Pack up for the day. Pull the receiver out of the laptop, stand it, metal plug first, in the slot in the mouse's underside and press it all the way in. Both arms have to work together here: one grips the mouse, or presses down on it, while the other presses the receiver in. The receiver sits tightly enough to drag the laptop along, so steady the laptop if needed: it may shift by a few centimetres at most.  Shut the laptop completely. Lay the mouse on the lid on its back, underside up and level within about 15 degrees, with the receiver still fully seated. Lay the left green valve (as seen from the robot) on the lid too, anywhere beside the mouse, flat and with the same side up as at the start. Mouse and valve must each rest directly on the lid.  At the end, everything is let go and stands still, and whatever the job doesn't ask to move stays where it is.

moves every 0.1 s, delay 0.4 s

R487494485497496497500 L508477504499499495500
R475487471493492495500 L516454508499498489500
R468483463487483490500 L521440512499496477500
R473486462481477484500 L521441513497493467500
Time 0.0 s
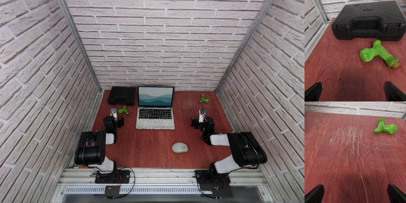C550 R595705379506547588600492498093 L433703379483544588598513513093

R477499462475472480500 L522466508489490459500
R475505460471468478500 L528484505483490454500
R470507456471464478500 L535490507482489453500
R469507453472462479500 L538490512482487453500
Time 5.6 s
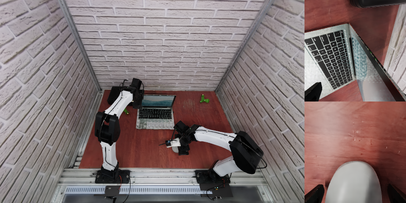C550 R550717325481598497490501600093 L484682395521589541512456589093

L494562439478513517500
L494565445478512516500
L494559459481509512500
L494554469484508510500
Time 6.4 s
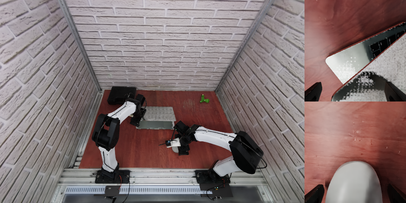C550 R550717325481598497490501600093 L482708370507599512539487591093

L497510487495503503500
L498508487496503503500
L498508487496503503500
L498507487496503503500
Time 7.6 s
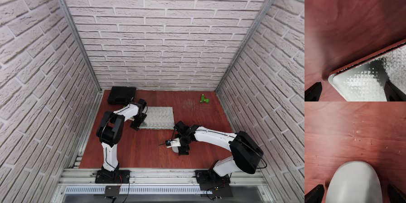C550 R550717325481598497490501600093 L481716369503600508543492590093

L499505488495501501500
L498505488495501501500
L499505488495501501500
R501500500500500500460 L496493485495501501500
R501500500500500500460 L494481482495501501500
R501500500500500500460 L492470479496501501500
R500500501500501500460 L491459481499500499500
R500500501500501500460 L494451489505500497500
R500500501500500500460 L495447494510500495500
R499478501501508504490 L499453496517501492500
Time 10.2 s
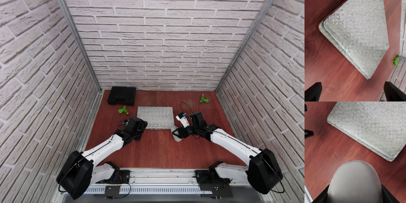C550 R544693348434569531573548548064 L492697353541567562540426554093

R453453550490513554490 L532432515538502466500
R447451542489509555490 L523431514532501470500
R441447536490505556490 L514431513526500475500
R456441526498503544490 L508432512522499479500
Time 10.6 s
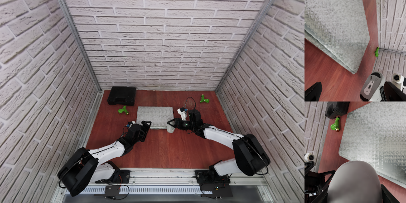C550 R535693364421546540556582516064 L501696353553543573527410534093

R475438520506502531490 L505444509517499484500
R493440513511502521490 L504455506513499487500
R497450512512502514490 L503462505511499489500
R498460510512502510490 L503466504509500490500
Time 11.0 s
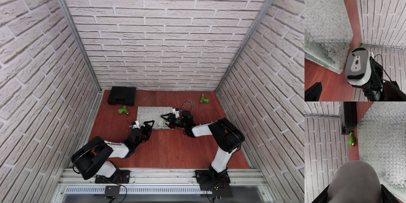C550 R519696373412523541520597488064 L506690356559523578514403518093

R499465509511502508490 L503471504508500492500
R499469508511502507490 L502477503506500494500
R500477505509501505490 L502484503504500496500
R501485503506501503490 L501493501
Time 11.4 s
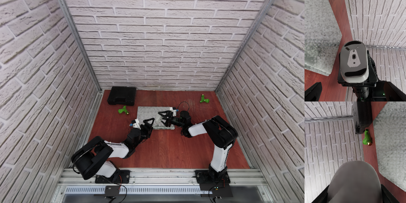C550 R517689374410512542508599488064 L506685357559514579508401512093

R501491501504501501490
R501496501 L500502500
R500498500 L500502500
L500502500
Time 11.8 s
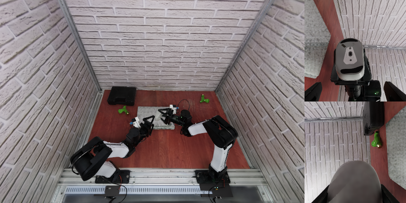C550 R517682376410504544502600496064 L507679357560506580502400506093

L500502500
L500503500
L500503500
L500503500
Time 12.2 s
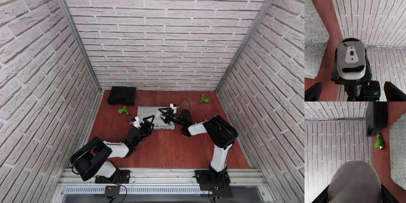C550 R517681376410503544501600497064 L507679357560506580502400506093

R500502499 L500503500
R500502499 L500502500
R500502499
R500502499
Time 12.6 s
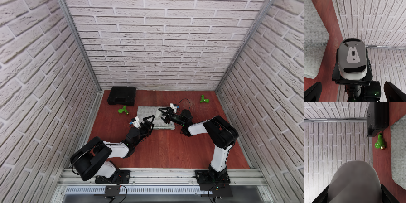C550 R517681376410502544501600498064 L507679357560506580502400506093

R500502500
R500503500
R500503500
R500502499 L506501509502501498500
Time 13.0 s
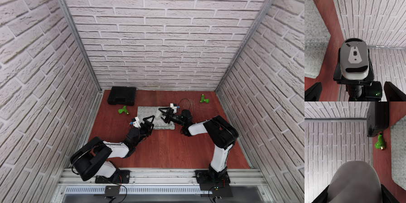C550 R517680376410502544502600498064 L507679357560507580503400507093

L513502518504502496500
L517502524504502496500
L517498524504502496500
L516490522504501495500
L517491522504501496500
L510498514
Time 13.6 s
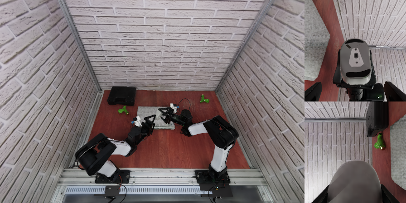C550 R517681376410503544502600498064 L511682362560508579503400508093

L504504507
L500505501499501500460
L499505501499501500460
L499505501499501500460
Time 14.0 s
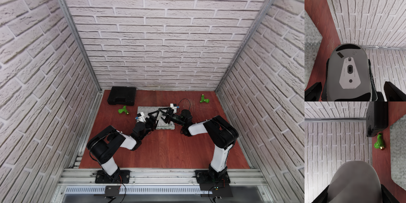C550 R517681376410503544502600498064 L516678369561502579499400503093

R500504500 L499502501501501499460
R500504500 L499502501501501499460
R500504500 L499501500501500499460
R499503499
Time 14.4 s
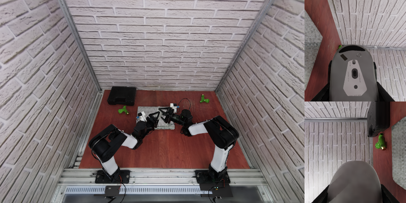C550 R517680376410502545502600499064 L517679369561503579499400504059

R499503499
R500503499
R500503500
R500503500
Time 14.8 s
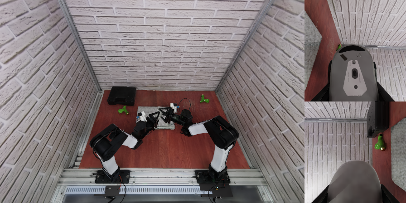C550 R517680377411502545502600499064 L517680369562502579499400504059

R500503500
R500503500
R500503500
R500503500
R500503500
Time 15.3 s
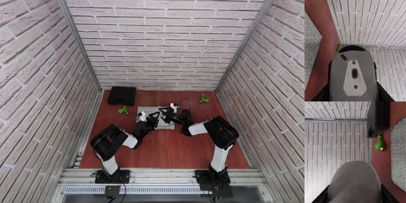C550 R517680376411502545502600499064 L517680369562502579498400504059

R500502500
R500502500
R500502500
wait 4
R501501501499500501529
R501501501499500501529
R501501501499500500525
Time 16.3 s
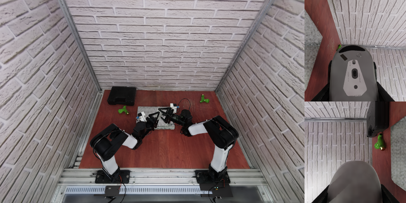C550 R517680376411502545502600499064 L516680369562502579498400504059

R500499499503500498500
R499498499504499498500 L501503500
R499498499504499498500 L500503501
R499498499504499498500 L500503501
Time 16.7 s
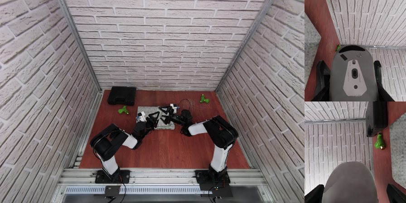C550 R517681377411503545500600494092 L516679369562500579497400502059

R499498499504500498500 L501503500
R518498490 L501503500
R537498481 L501503500
R550499490488505496460 L500502501
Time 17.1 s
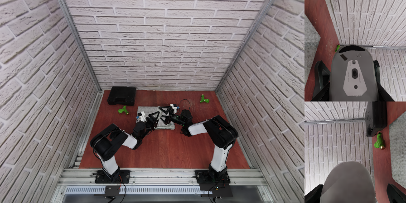C550 R517681376410503544501600496092 L516679369562500579497400502059

R552495506477509494460
R544497522464512491460 L502503507506502511490
R540511529452514488477 L503507513511505522490
R539526533442516485487 L504511519516507531490
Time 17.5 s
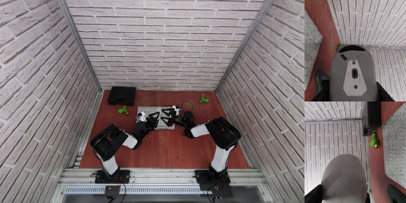C550 R527685373412508546505600492073 L516680369562502579498400504059

R541538528435518483500 L506513520519509536490
R543549523431520482500 L509517518521512538490
R545559520428522480500 L510520516521513539490
R541570513426522479500 L509520517522515538490
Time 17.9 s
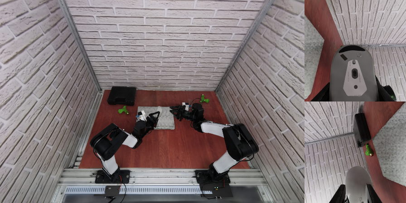C550 R540678385420529553510593464030 L516681373562505578512401496059

R536573505426522478500 L508519517523516538490
R524579494433519479500 L508519517524517537490
R514582484441517481500 L508519516524518537490
R511560471456512486500 L509521514524520536490
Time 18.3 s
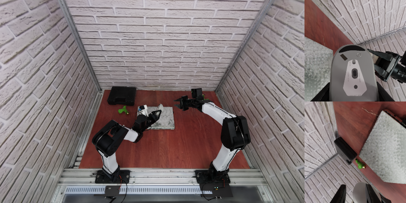C550 R550685402436566540512560421030 L518685379566514573545414476059

R510533468470509490500 L508522514525520535490
R507508469481506493500 L507524513526521533490
R504496481490504495500 L506526511526522532490
R502495488493503496500 L506529508525523530490
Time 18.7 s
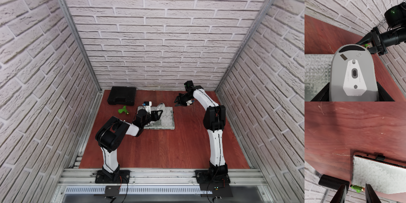C550 R554708410452587510505514401030 L519690385571522567565442451059

R501495490494503497500 L506530505525523527490
R501496492495503498500 L506533503518518519490
R501501492496502498500 L505536501511512511490
R502502494497501499500 L504529500506507505490
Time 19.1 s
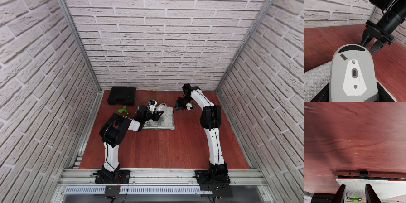C550 R556711405456590500502502400030 L521698390574530559566477429059

R501501497 L503518501505505501490
R501501498 L503510502505503499490
L502514501503503500490
L501514500
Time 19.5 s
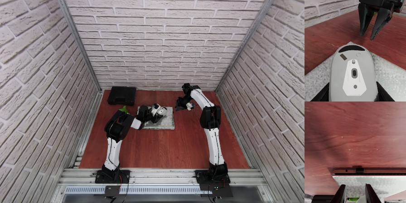C550 R556709403457590498500498400030 L522710391577536553558496419059

L500513499
L499513498497501501490
L499513498497501501490
R500498501 L499513498496501501490
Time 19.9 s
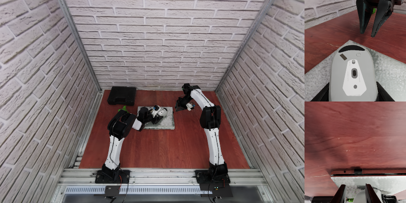C550 R556710403458591497500497400030 L523711392578532554557501418059

R500498501 L499513498496501501490
R500498502 L498513497496501502490
R500497502 L498513497496501502490
R500497503 L497513497496500502490
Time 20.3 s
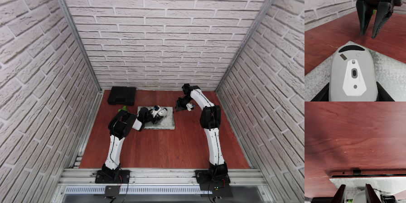C550 R556710402458591497500496400030 L523711392578531554556501417059

R500497502 L497512497496500502490
R500498502 L497512496496500502490
R500497502 L497512496496499502490
R500498501 L498512497496499502490
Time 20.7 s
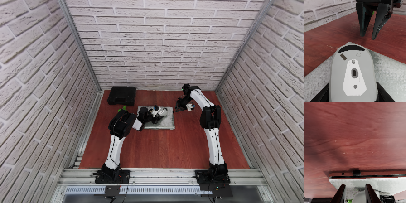C550 R556710402458591497500496400030 L523711392579530553555501417059

R500498501 L498512496496499502490
R494505499 L498511497496499502490
R489512497 L498510497496499502490
R489519497 L498510497496500502490
R489521498 L498510496496500502490
R492518501 L498509496497500502490
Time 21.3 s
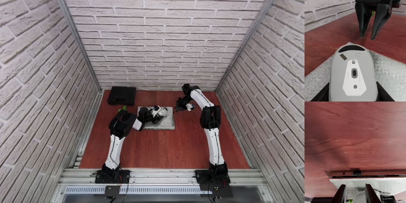C550 R556711403458590498500497400030 L523711392579530553555501417059

R495514502 L498509497497500502490
R497510502 L498509496497500502490
R498507501 L498509496497500502490
R498506499 L498509496497500502490
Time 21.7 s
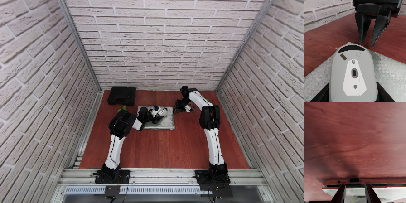C550 R553716401458591497501497400030 L523711392579530553555501417059

R498505498 L498509496497500502490
R498506497 L498509496497500502490
R499506497 L498509496497500502490
R499505497 L498509496497500502490
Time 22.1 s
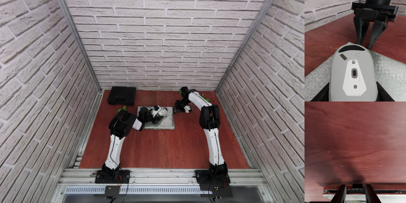C550 R553717402457590499501499400030 L523711392579530553555501417059

R498504498 L498509496497500502490
R499503498 L498509496497500502490
R499503498 L498509496497500502490
R500503499 L498509496497500502490
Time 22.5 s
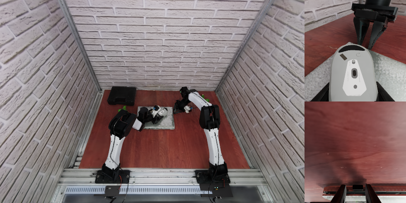C550 R553718402457590499500499400030 L523711392579530553555501417059

R500503499 L498509496497500502490
R500502500 L498509496497500502490
R501502500 L498509497497500502490
R500502500 L498509496497500502490
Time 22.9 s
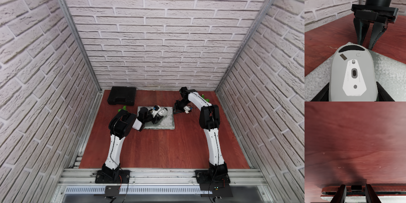C550 R552718402457590498500498400030 L523711392579530553555501417059

R500502500 L498509496497500502490
R500502500 L498509496497500502490
L498509497497500502490
L498509497497500502490
L498509496497500502490
L498509496497500502490
R501502500 L497511498497500502490
R503502499 L495513499497500502490
R502502499 L494514500497500502490
R502502499 L493516501496500502490
R502504499 L493516501496499502490
R502506499 L493516501496499503490
R502506499 L493516501496498503490
R502506499 L493515501496498503490
R503505499500500500469 L493516501496497504490
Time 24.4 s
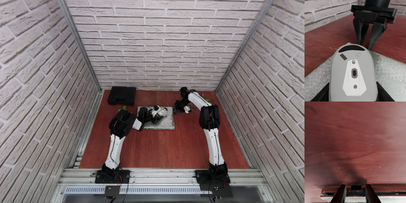C550 R552718402457590498500498400030 L523711392581529552554501416059

R502505499500500500469 L493516501496497504490
R502504499500500500487 L493515501496497504490
R502504500500500500487 L493515501496497504490
R502504500500500500487 L493515501496497504490
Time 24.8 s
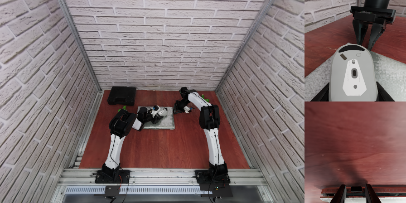C550 R552718402457590498500498400014 L523711392581528551553501415059

R506504500500500497490 L493516501495497504490
R510504499500501495490 L493516501495497504490
R514503500500501492490 L493515501495497504490
R517503500500501490490 L493515501496497504490
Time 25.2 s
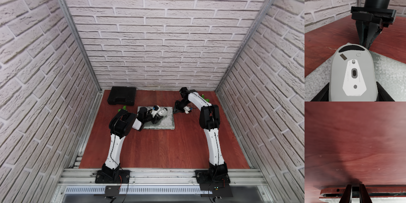C550 R552718402457590498500498400014 L523711392581528551553501415059

R520503499499502488490 L493515501496497504490
R524503499499502486490 L493515501495497504490
R528503499499502484490 L493515501495497504490
R532503499499503482490 L493515500495497504490
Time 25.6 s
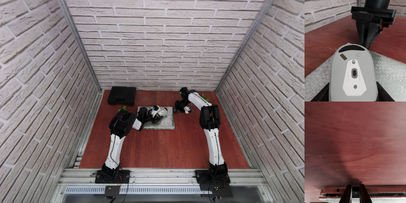C550 R552718402456590498500498400014 L523711392581528551553501415059

R532503499499503483490 L493515501495497504490
R531503499499503484490 L493515501496497504490
R531503499499503484490 L493515501495497504490
R531503499499503484490 L493515501495497504490
R531503499499503484490 L493515501496497504490
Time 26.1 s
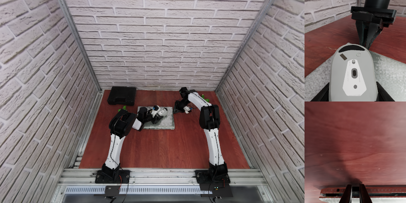C550 R552718402458591499500498400014 L523711392581528551553501415059

R531503499499503484490 L493516501495497504490
R531503499499503485490 L493516501495497504490
R530503499499503486490 L493515501495497504490
R529503499499503487490 L493515501496497504490
R529503499499503487490 L493516501495497504490
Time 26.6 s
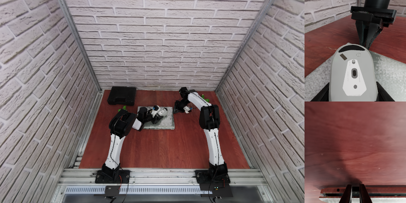C550 R552718402459591499501499400014 L523711392581528551553501415059

R529503499499503487490 L493516501495497504490
R529503499499503487490 L493516501495497504490
R529503499499503487490 L493515500495497504490
R529503499499503487490 L493515500495497504490
R529503499499503487490 L493515501495497504490
R529503499499503487490 L493516501495497504490
R529503499499503487490 L493515501495497504490
R529503499499503487490 L493515501495497504490
R500500500500500500490 L500500500500500500490
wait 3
R505501500 L499502500
R508502501498501500490 L498504500
R511503501 L497506500
R513503501498502499490 L496508500
R515504501498502498490 L496510500
R518505501498502497490 L495512500
R518505501498502497490 L495511500
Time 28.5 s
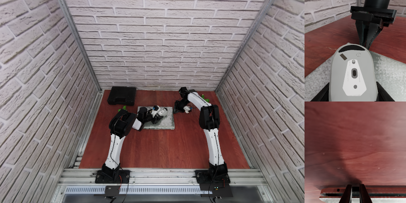C550 R553718402460592499501499400014 L523711392581528551553501415059

R519504501498502496490 L495511500498498502490
R519504501498502495490 L495511500497498502490
R519504501498502495490 L495511500497498502490
R519505501498502495490 L495511500497498502490
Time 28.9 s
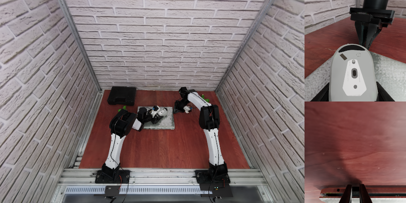C550 R553718402460592499501499400014 L523711393582526551552502415059

R519504501498502495490 L495511500497498502490
R519504501498502495490 L495511500497498502490
R519504501499502495490 L495511500497498502490
R518504501499502495490 L495511500497498502490
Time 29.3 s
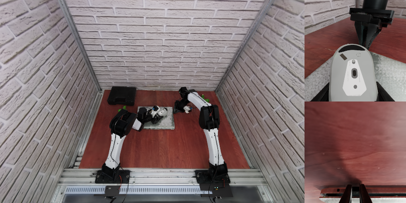C550 R553718402460592498501499400014 L523711393582526551552502415059

R518505501499502495490 L495511500497498502490
R518504501499502495490 L495511500497498502490
R518505500499502495490 L495511500497498502490
R518504501499502495490 L495511500497498502490
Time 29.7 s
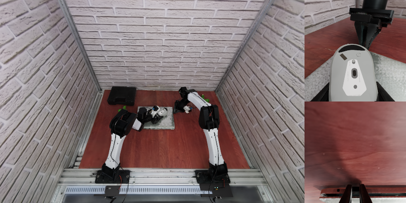C550 R553718402460592498501498400014 L523711393582526551552502415059

R518504501499502495490 L495511500497498502490
R518504501499502495490 L495511500497498502490
R518504501499502495490 L495511500497498502490
R518505501499502495490 L495511500497498502490
R523505501499503494490 L493513500497498502490
R527506502499504492490 L492515500497498502490
R532507502499505491490 L492515500497498502490
R537507502498506490490 L492515500497498503490
R538508501498506489490 L492515500497497503490
R540509501498506487490 L492515500496497503490
R541509501498506486490 L492515500496497503490
R525507500499503490490 L492515500496497503490
R500506497500498495490 L492515500496497503490
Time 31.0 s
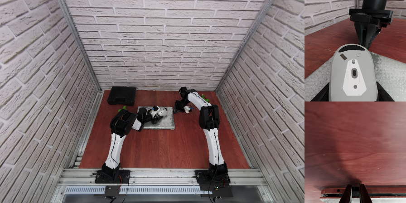C550 R553718402460592498500498400014 L523711393583525550551502414059

R491506497500497497490 L492515500496497503490
R489507497500497498490 L492515500496497503490
R488507496500497499490 L492515500496497503490
R488507496500497499490 L492515500496497503490
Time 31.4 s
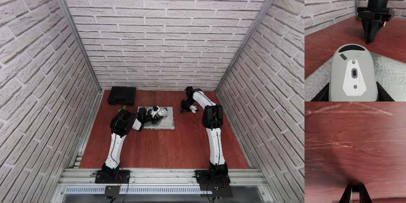C550 R568719403471596499492497400014 L523711393583524550551502414059

R488507496500497499490 L492515500496497503490
R490507497 L492515500496497503490
R491507497 L492515500496497503490
R491507497 L492515500496497503490
R491507497 L492515500496497503490
